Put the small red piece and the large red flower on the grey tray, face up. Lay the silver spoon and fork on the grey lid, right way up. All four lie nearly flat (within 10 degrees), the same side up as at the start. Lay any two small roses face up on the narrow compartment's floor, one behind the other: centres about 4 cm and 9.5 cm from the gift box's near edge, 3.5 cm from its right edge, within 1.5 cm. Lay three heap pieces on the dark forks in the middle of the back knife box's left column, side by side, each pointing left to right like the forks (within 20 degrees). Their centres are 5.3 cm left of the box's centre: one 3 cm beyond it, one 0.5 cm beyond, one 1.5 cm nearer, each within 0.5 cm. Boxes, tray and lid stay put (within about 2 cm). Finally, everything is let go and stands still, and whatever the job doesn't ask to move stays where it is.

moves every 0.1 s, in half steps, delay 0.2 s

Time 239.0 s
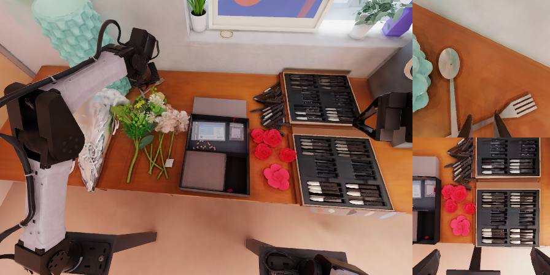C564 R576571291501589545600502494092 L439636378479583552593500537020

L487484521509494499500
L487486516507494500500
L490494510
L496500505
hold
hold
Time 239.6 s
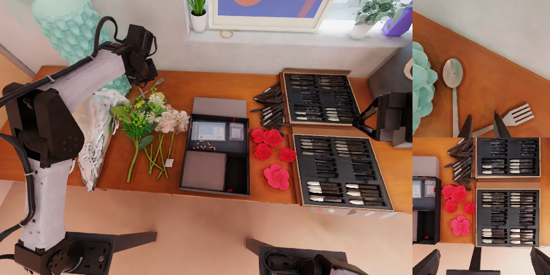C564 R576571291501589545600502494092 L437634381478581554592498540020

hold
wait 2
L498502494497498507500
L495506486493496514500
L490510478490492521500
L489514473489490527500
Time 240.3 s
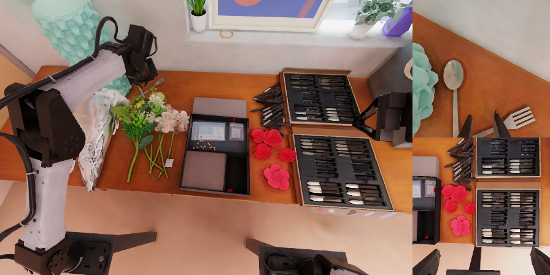C564 R576571291501589545600502494092 L436634381475581553591500541020

L488512472491490530500
L494506470492492532500
L498500472495494528500
L498496479497494524500
L503496486497496517500
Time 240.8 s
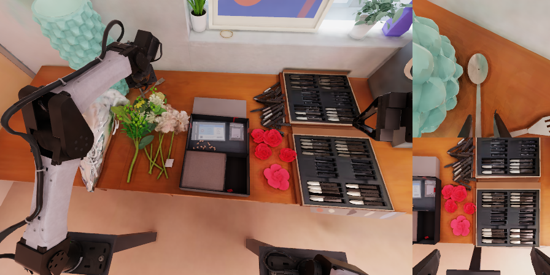C564 R576571291501589545600502494092 L431637376458579545586519547020

L506498491500498510500
L509500492
L513502491
L515504490
L515504490
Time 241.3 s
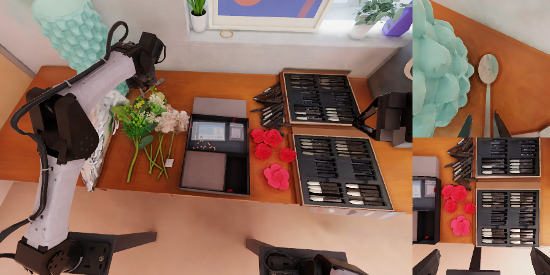C564 R576571291501589545600502494092 L430636376452576544584524549020

L513504491
L506504491
L500504493
L497504495
hold
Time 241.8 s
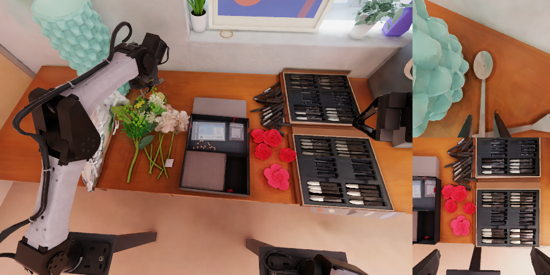C564 R576571291501589545600502494092 L432636375452576544584525548020

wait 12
L498512497496500501500
L497528495494500502500
L499538496492502503500
L499550496492502503500
L501546497492502503500
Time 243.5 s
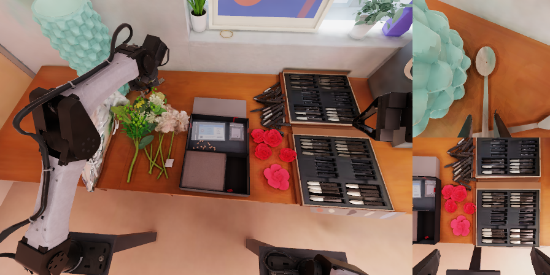C564 R576571291501589545600502494092 L431637374451576543584527547020

L501542497492502503500
L500534500494502502489
L501528502496500501489
L501528502496502501495
L501526502
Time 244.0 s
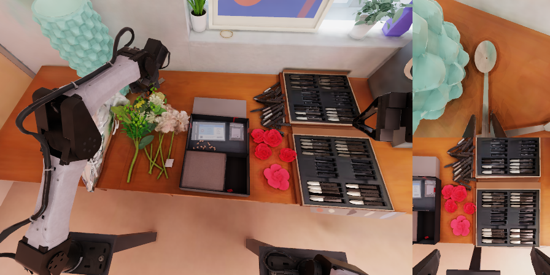C564 R576571291501589545600502494092 L431640373451576542584528547008

L502518503
L503510505
L504510502
L504510502
L503510501
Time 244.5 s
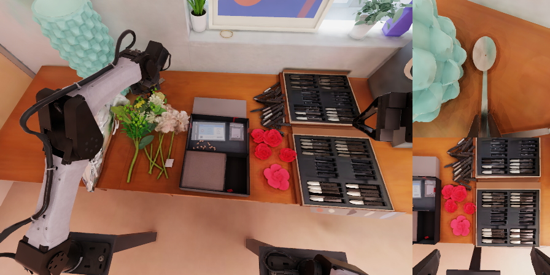C564 R576571291501589545600502494092 L431642373450577541584529547006

L502508499
L502508499
L502508499
L502508499
L502508499
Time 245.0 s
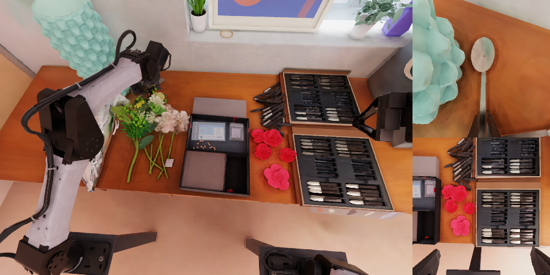C564 R576571291501589545600502494092 L431642373450576541584529546006

L502506499
L505504504501500494500
L507502510505502489500
L512502514509504484500
L513502508506504484500
L511500498502506482500
L516500499502508477500
L517500496500508476500
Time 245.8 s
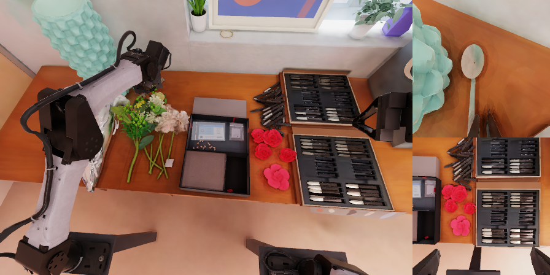C564 R576571291501589545600502494092 L434642378455575549586521547006

L518502498502510474500
L518502495500510476500
L516502492499510477500
L512502489495508482500
L508502487494506487500
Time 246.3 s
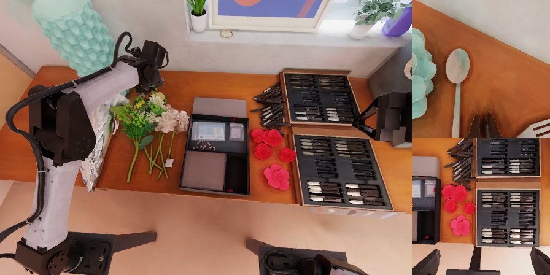C564 R576571291501589545600502494092 L436643380465576555589508545006

L507500486493506490500
L506500484493506490500
L506500484493504490500
L506500484494504492500
L506500484493504493500
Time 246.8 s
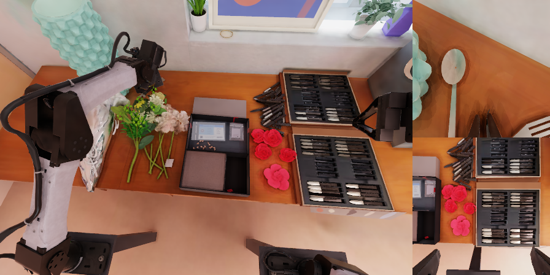C564 R576571291501589545600502494092 L437643380467577556589506544006

L506500484493504493500
L507500486493504493500
L507500486493504493500
L507478488498504489500
L509456492502504489500
L507440488503506493500
L503424486503506501500
L484426480498504511511
L467428476496504519511
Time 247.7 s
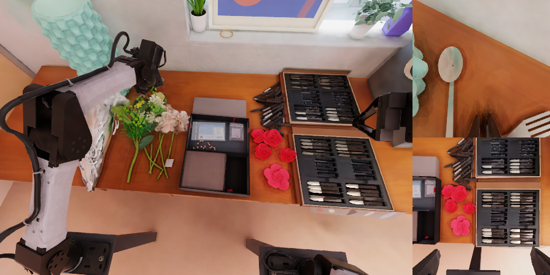C564 R576571291501589545600502494092 L437643379470579554591506542009

L462436480500502517506
L462446483505500514500
L465446487507498510500
L469444494507496507500
L472446497506496506500
